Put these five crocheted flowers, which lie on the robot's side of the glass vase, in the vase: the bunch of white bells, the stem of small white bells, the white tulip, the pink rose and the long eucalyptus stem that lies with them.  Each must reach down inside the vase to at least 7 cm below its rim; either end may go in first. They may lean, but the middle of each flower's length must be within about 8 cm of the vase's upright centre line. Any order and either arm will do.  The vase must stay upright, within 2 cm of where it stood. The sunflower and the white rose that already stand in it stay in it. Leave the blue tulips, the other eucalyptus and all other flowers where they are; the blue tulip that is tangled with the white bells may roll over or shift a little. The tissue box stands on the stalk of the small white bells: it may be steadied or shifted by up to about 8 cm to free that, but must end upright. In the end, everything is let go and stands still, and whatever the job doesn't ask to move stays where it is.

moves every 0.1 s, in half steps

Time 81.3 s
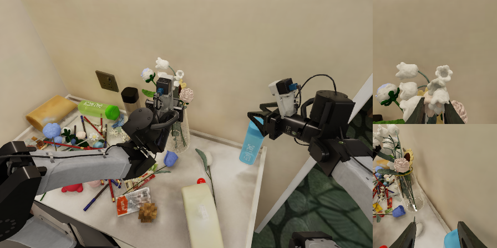C547 R550604362440528575579503561054 L490590374521476595598507480024

L511522495
L511522495
L511522495
L508520497
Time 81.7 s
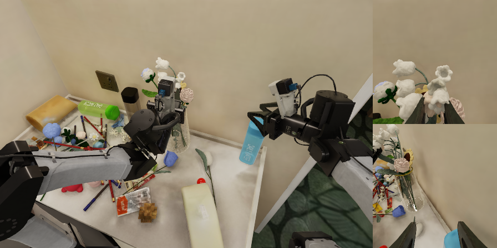C547 R550604362440528575579503561054 L491592374522477595598507479024

L504512497
L500504498
hold
hold
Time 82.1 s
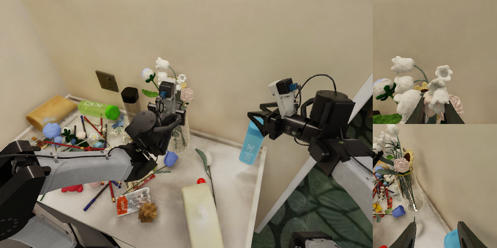C547 R550604362440528575579503561054 L492593374522478595598507479024

hold
R489518495487506494495 L500500498500500500520
R477538491471510488495 L500498498500500500520
R471546488464516485494 L500498500500500500511
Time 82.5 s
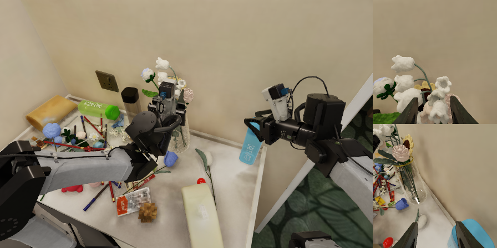C547 R548609360442537573579506560050 L492594374521479595598507480043

R474530497466520484500
R477522503468524484500
R479524505466528484500
R481524506468528484495 L493492473494500501500
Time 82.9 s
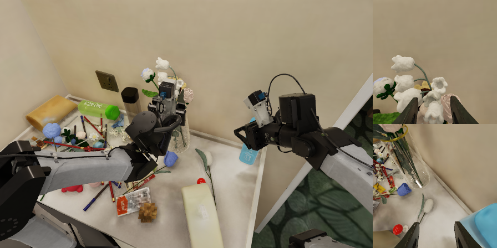C547 R541620356453562563584511553045 L492594373521480596598507480044

R481522506467528486495 L485486444485500504500
R489508509479524489500 L481478439488500501500
R485510508477524489500 L468468436488498497500
R479516504471524488500 L459478437484498498500
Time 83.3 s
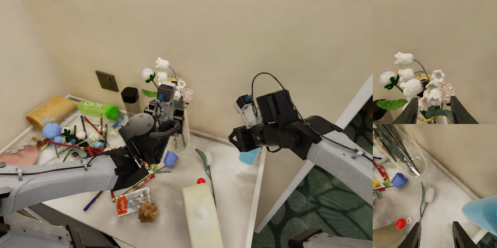C547 R537626354464576554590512543042 L491593364525491596597510476044

R471524503467522488500 L438492450484508498500
R471526503469524488500 L419494472489514491500
R477512505479520493500 L435500490493516491500
R479508505483520494495 L443510501495522493500
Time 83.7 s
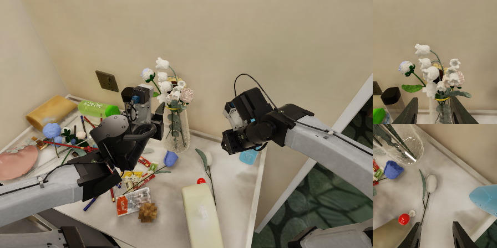C547 R533633352475588540594512533040 L478593359527497596596507473044

R477508503481518494495 L447522508495530495500
R473514503479518493500 L438528511494536497500
R479506507486514496500 L470514500497532496500
R479508505486514496500 L478516495496538498500
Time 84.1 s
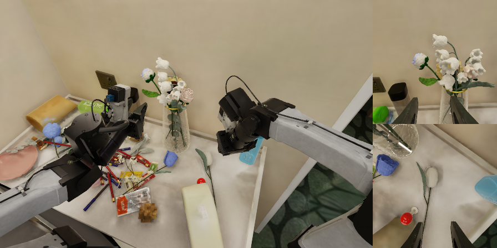C547 R531637351481593531596511526037 L466597363533499595594505468044

R475512503483514494500 L468522498496540500500
R470524500477514493500 L443530501494540499500
R470534498475514491495 L450528496494544499500
R470536498475516493495 L455528492494548499500
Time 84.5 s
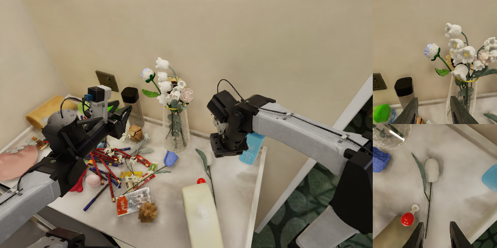C547 R528643350490598518598507519034 L452602366544502590590502456044

R468534498477514493500 L463526491496548498500
R472520501484512498500 L483522488496542500500
R474520501486510498500 L492524485494540499500
R476520501488510501500 L490516487496534500500
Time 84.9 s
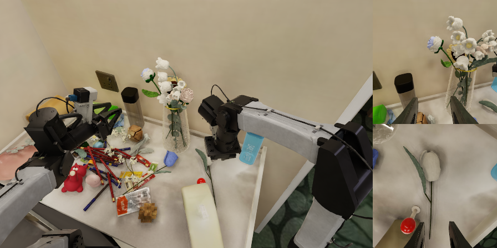C547 R525649350495599510599504513032 L445606367557504582582499443044

R476524499486508500500 L481512492498528500500
R476524497486506500500 L485506492500524500500
R476518499488506501500 L487496492504522500500
R478512499492504501500 L489492495504518500500
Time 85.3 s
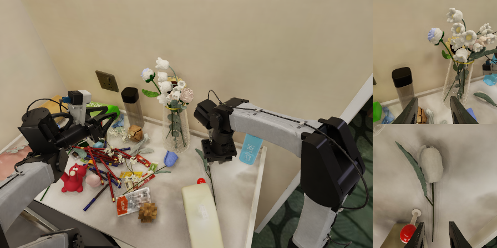C547 R524654349497600504599503510032 L442610367563506577578495437044

R480508500492504501500 L488488497506516503500
R480508500492504501500 L488484499508514503500
R480510502492504501500 L484480500510512503500
R482510500492504501500 L484476502510510503500
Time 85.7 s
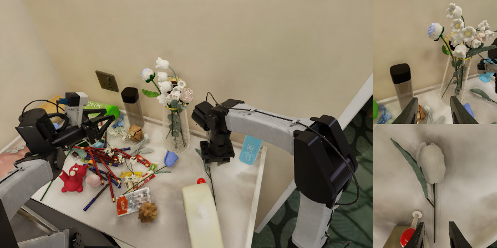C547 R523657349498600501600502508032 L440612367567507574574492433044

R482504500494502501500 L490474501509508505500
R484498502 L494472501511506505500
R484494502 L496474501511506505500
R486496502 L494476501509504505500
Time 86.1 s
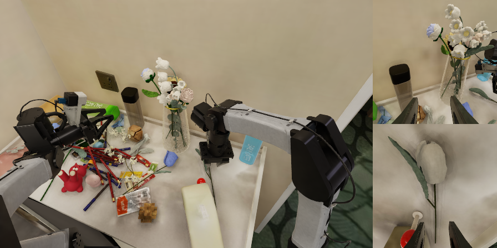C547 R523657349499600500600501507032 L439612367569506572572493431044

R486496502 L494476503509502505500
R486496502 L494474503511502505500
R490498501 L496482501508502503500
R494498499 L498490500
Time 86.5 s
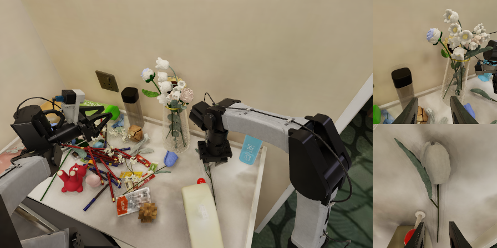C547 R521657349498600499600502507032 L439610367569505572572496431044

L498494500
L498496502
hold
hold
